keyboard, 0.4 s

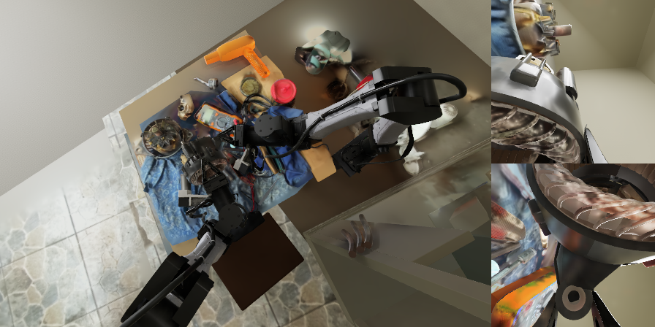R -64 694 233, -90 41 15, -44 -87 -25, 31. L -116 655 135, -46 2 89, 6 -100 5, 23. Camera 780, 0 98 20, 100 0 0

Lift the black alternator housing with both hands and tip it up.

R> r2 z21 L> r1 x23
